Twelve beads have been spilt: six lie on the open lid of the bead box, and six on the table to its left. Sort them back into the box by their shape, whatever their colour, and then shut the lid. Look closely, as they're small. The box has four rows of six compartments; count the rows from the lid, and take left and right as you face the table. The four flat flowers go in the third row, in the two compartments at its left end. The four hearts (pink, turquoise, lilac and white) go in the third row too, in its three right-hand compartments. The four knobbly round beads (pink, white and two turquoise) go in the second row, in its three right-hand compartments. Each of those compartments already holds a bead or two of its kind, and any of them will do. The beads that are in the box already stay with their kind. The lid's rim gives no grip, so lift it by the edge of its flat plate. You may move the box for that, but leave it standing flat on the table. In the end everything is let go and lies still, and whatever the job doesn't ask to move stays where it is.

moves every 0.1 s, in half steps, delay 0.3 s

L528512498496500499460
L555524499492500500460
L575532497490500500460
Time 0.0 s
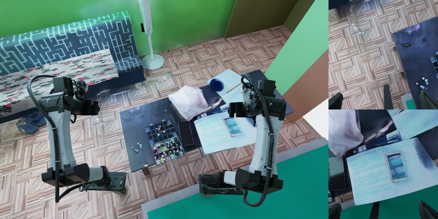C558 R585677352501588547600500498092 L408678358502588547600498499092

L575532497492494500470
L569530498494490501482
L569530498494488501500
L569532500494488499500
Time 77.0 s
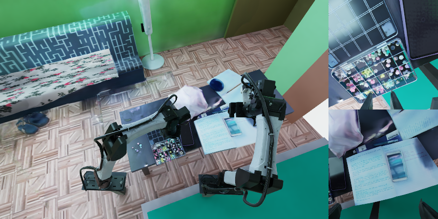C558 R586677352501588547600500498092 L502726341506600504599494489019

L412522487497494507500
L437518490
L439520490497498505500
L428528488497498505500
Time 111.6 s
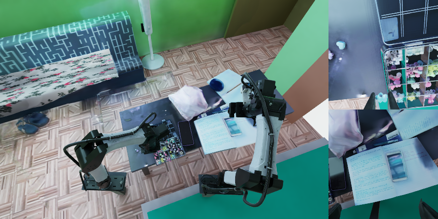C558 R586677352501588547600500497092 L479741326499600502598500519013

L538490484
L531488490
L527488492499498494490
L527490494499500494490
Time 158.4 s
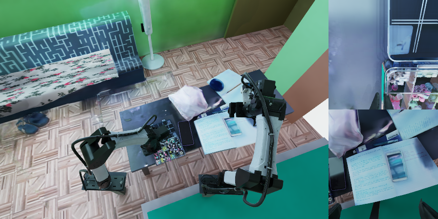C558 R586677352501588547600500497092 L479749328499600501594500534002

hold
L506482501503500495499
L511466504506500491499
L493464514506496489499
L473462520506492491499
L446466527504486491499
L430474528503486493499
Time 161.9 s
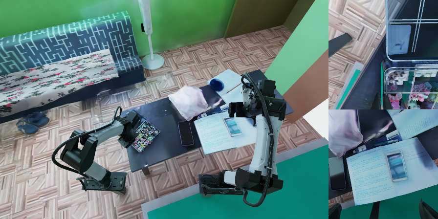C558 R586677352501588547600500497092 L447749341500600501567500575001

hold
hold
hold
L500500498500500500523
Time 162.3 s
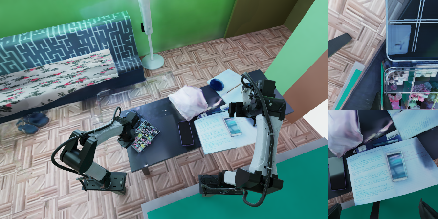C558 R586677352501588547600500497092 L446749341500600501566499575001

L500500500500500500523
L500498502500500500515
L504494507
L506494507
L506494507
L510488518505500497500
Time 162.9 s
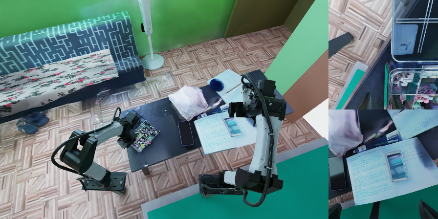C558 R586677352501588547600500497092 L446750339499600499566501575023

L516482527509500496500
L514458528511500494500
L511438522511500494500
L487420537523498485540
L467414558536496474540
L450430563538498474519
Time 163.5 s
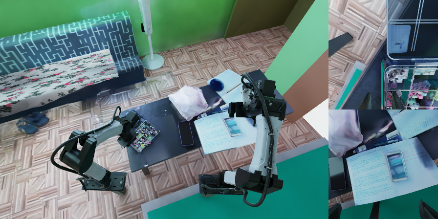C558 R586677352501588547600500497092 L446747340500600500566500575023

L448454557534504477500
L455476548527510480500
L453494540523512481500
L451502541524514479500
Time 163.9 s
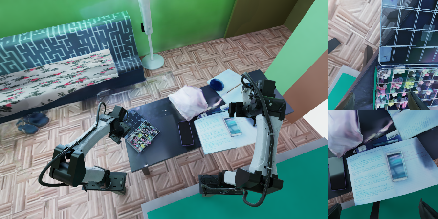C558 R586677352501588547600500497092 L437734351510597522556476579062

L455502538524514479500
L459506537526514478500
L459512541530514476500
L470516531522514479500
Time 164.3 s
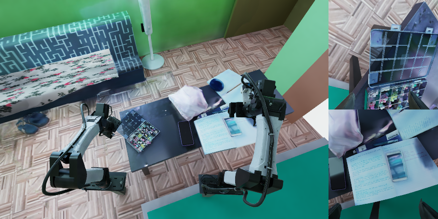C558 R586677352501588547600500497092 L426733360518592536551460576062

L475528526523516475500
L476530531531514471500
L477536527534512469500
L488540519534512467500
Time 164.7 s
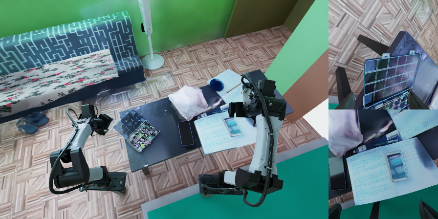C558 R586677352501588547600500497092 L417733367525583550546445570062

L502540508536512464500
L510542500535510462500
L520542490533510461500
L527540484528508458500
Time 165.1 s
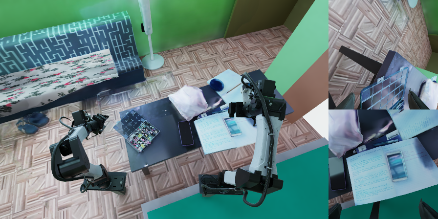C558 R586677352501588547600500497092 L407739375533564569537424553062

L532528479515508464500
L534526477509508465500
L527518482512506471500
L523526481510506471500
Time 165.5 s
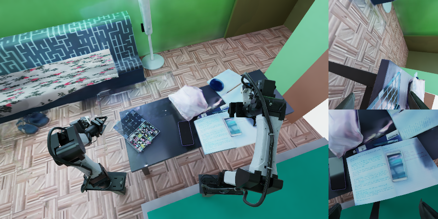C558 R586677352501588547600500497092 L406744377540545580528411536062

L524526479501506475500
L523522481496506480500
L521518483497506486500
L520520486498506492500
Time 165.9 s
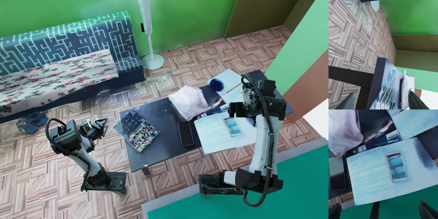C558 R586677352501588547600500497092 L408746376543532584519405526062

L517522484496506493500
L516514487497506495500
L514508489499506496500
L514506489499506496500
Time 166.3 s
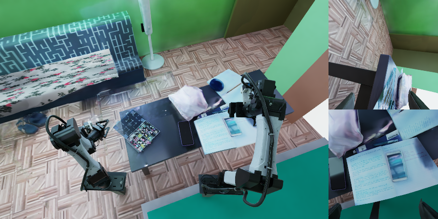C558 R586677352501588547600500497092 L409748375545530584514405527062

L514506489499506496500
L514506489499506496500
L511504492
L507502496
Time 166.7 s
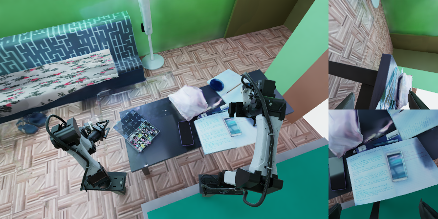C558 R586677352501588547600500497092 L409749375545531584514405527062

L504500497
hold
hold
hold
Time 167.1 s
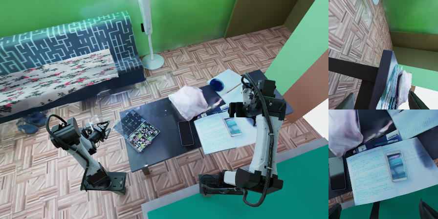C558 R586677352501588547600500497092 L410750374548530583512405527062

hold
L519500502500506502500
L539500502500512502500
L554500503500516502500
L564500501500520502500
L560500502500520502500
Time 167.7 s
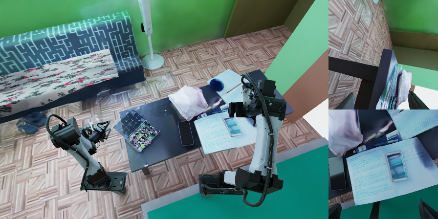C558 R586677352501588547600500497092 L411750373549530582512405527062

L559500500500518500500
L551496500502516502500
L542492498503514504500
L528482496506510509500
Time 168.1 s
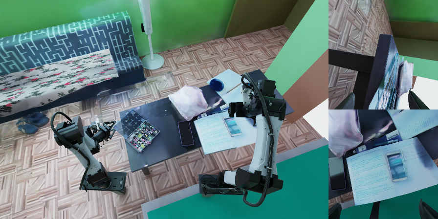C558 R586677352501588547600500497092 L421750373557530577515405525062

L518468498511510514500
L511450504523510524500
L509444504531512530500
L512450500532514536500
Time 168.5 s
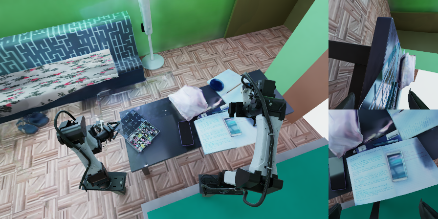C558 R586677352501588547600500497092 L426749372562531572518405525062

L516454499533516542500
L518456498534518548500
L518456498535520550500
L516456499535520552500
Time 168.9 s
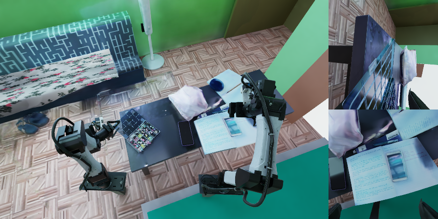C558 R586677352501588547600500497092 L427743371562531572530406515062

L515456501537520554500
L515452505537522554500
L515450505537522554500
L516446507539522553500
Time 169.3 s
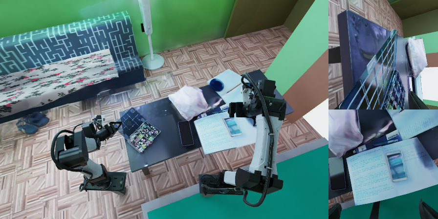C558 R586677352501588547600500497092 L430739368563537568550413502062

L516442509542524555500
L518444507539524553500
L517444505537524554500
L511452512530516539500
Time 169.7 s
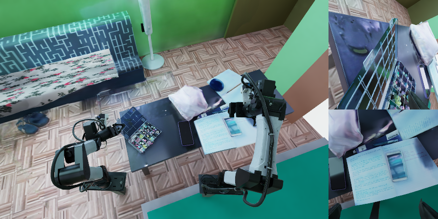C558 R586677352501588547600500497092 L434736364562544565567427487062

L502460520526510525500
L497468523517504515500
L498470519515502511500
L500470518512502508500
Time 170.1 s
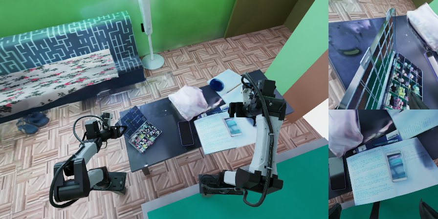C558 R586677352501588547600500497092 L437732362559549563578445470062

L500472518511500506500
L501476514509500504500
L502484508507500503500
L501488506
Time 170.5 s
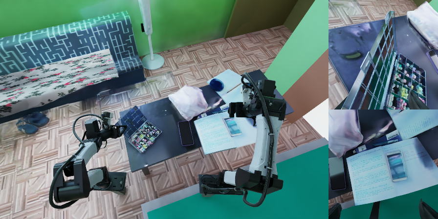C558 R586677352501588547600500497092 L436730363558549564579448468062

L501494504
hold
hold
hold
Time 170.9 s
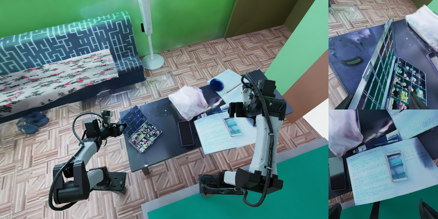C558 R586677352501588547600500497092 L436728364558548566580450467062

hold
L509510514489508506500
L517520531480518512500
L520526539475526519500
L518528537476530523500
L515518532482536524500
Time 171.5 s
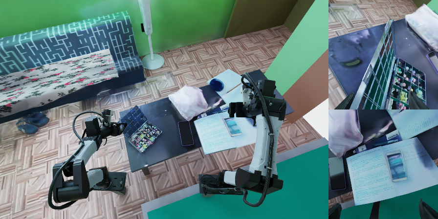C558 R586677352501588547600500497092 L438728366559551563580450466062

L512512528486540521500
L517504521485544517500
L522498518484546513500
L528492515487544509500
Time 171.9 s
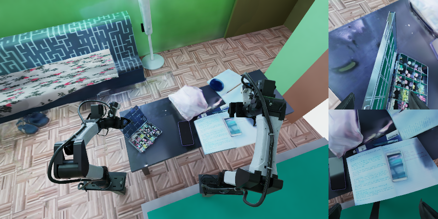C558 R586677352501588547600500497092 L441730371562566543578451461063

L529488512489542504500
L530488496500528512500
L532490485515516522500
L530490469521508532500
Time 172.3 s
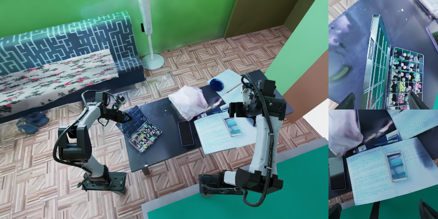C558 R586677352501588547600500497092 L445728374564574520572451451063

L524490458520500539500
L521500453517494542500
L517514452515490544500
L523520444510488541500
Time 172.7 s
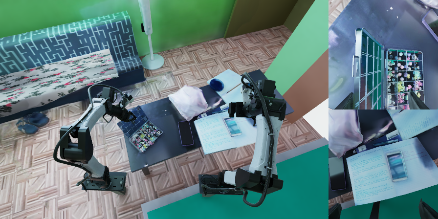C558 R586677352501588547600500497092 L452723374558579521569466436063

L528520439508486539500
L515524452502484528500
L513532454496482521500
L518538449491482518500
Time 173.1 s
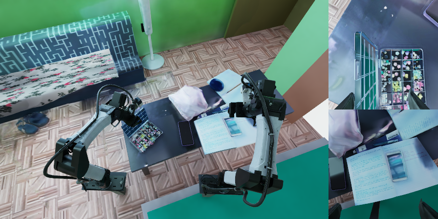C558 R586677352501588547600500497092 L462719366541585532571492430063

L519538451491486514500
L521546451488486513500
L522556447486484511500
L515556454488486511500
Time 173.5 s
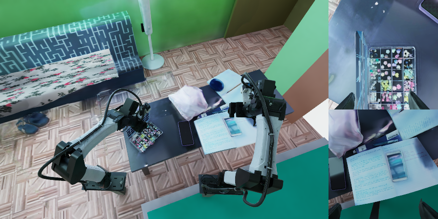C558 R586677352501588547600500497092 L469720359534588534572499430063

L514572456486486511500
L514586458484486513500
L506584460485488515500
L497586466485488515500
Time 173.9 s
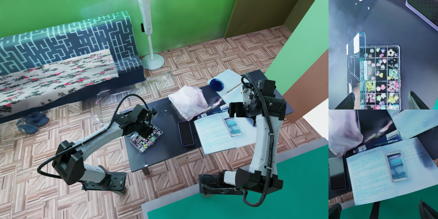C558 R586677352501588547600500497092 L476723353533588534573499431063

L492580473486488513500
L489574476486490513500
L483574477487490515500
L481568479488490513500
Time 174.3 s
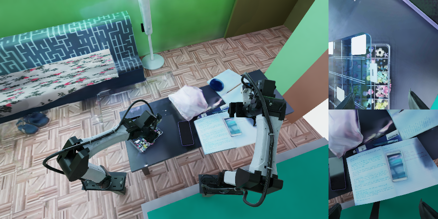C558 R586677352501588547600500497092 L481731349531590531573498432063

L480568480491492514500
L476564480491492514500
L476560482490492512500
L474556483490492512500
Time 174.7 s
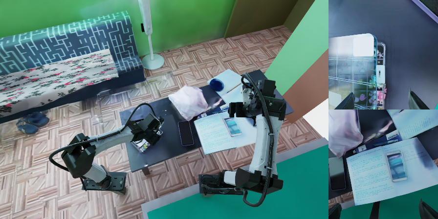C558 R586677352501588547600500497092 L483736348529591529574498433063

L474552483490492512500
L474552483490494512500
L472554485490494512500
L472554483490494512500
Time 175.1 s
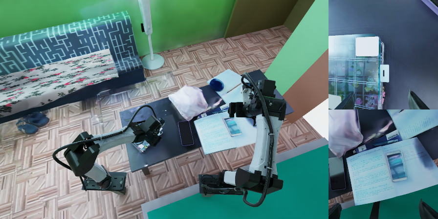C558 R586677352501588547600500497092 L483739347528592529574498433063

L472548483490494512500
L472542483490494512500
L472540483492494512500
L472538483492494512500
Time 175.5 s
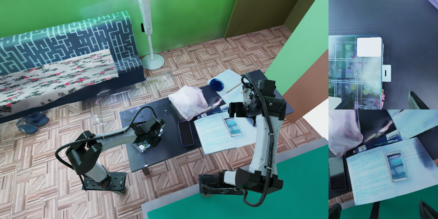C558 R586677352501588547600500497092 L484742347528592528575498433063

L472538483492494512500
L477530488494494509500
L486518493497496505500
L491508496
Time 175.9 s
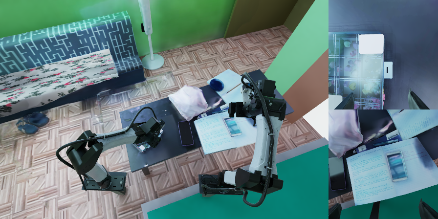C558 R586677352501588547600500497092 L482744346525593527575499434063

L493506497
L493506495
L493506495
L493506495
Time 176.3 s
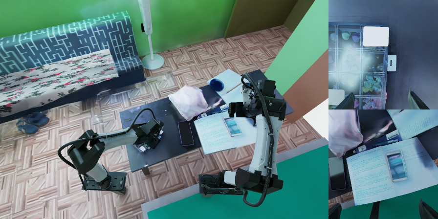C558 R586677352501588547600500497092 L481746346523594526576499435063

L493506497
L493506497
L493506497
L493506497
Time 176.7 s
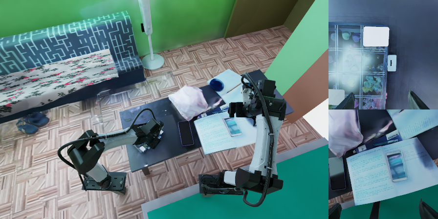C558 R586677352501588547600500497092 L481746346524593527576499435063

L493506497
L493506497
L500498500
L505488505500500500500
L502464510
L498442513502496498500
L491410524505494493500
L490378543512492487500
L485356564518488480500
L474354573520488478500
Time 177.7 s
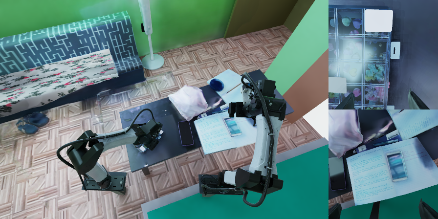C558 R586677352501588547600500497092 L477746343517596522577501436063

L457368570521484481500
L453376569521482483500
L461390561521476483500
L470402555523470483500
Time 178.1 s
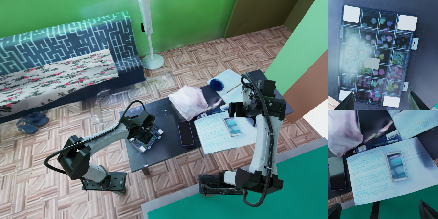C558 R586677352501588547600500497092 L466730349515596525584501446063

L490422541522478485500
L500436533518486488500
L506444529516494489500
L508444529516496489500
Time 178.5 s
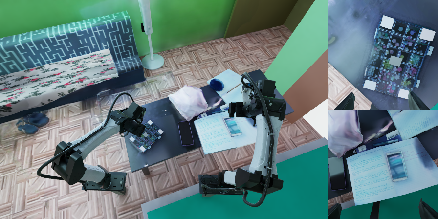C558 R586677352501588547600500497092 L459722353514594530591501458063

L508444529516498489500
L510444529516498489500
L509452523514500491500
L507472513509500494500
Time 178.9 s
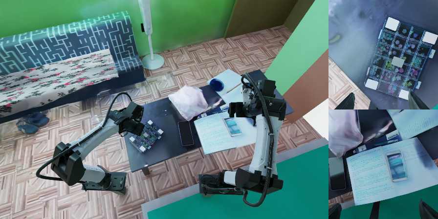C558 R586677352501588547600500497092 L459721354513594532592500460063

L503488505
L501496504
L501496504
L503498504
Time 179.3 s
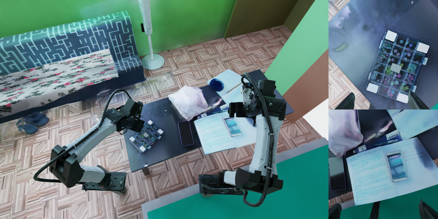C558 R586677352501588547600500497092 L460716357517591537592499461063

hold
hold
hold
hold
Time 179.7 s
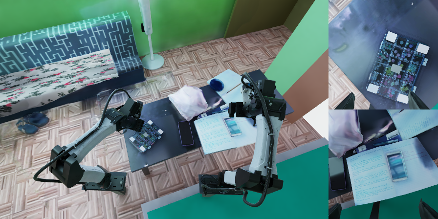C558 R586677352501588547600500497092 L460715357517591538592499461063

hold
hold
hold
hold
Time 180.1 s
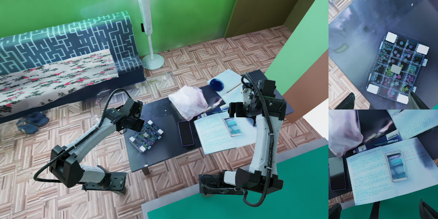C558 R586677352501588547600500497092 L460715357517591538592499461063

hold
hold
hold
hold
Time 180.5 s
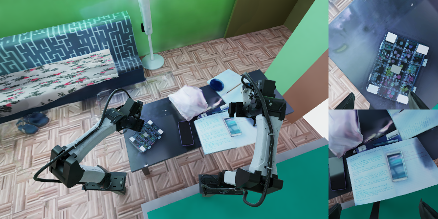C558 R586677352501588547600500497092 L460715357517591538592499461063

hold
hold
hold
hold
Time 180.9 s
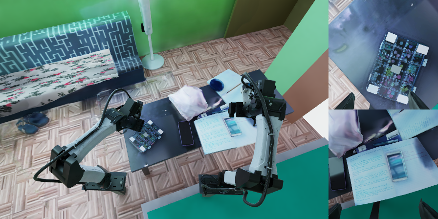C558 R586677352501588547600500497092 L460715357517591538592499461063

done
